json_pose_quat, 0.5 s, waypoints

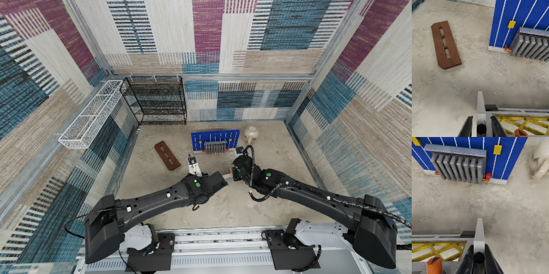R 291 -100 145, 70 15 -70, 20 -98 -1, 10. L 245 107 152, 71 18 -68, 25 -97 1, 23. Camera -46 56 799, 63 -1 -77, -3 -100 -1
{"right": {"position": [0.291, -0.100, 0.145], "rotation": [0.042, -0.918, -0.089, -0.384], "gripper": 0.010}, "left": {"position": [0.245, 0.107, 0.152], "rotation": [0.045, -0.910, -0.120, -0.394], "gripper": 0.023}}

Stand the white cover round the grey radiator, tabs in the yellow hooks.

{"right": {"gripper": 0.004}, "left": {"position": [0.244, 0.107, 0.144], "rotation": [0.050, -0.915, -0.113, -0.384], "gripper": 0.012}}
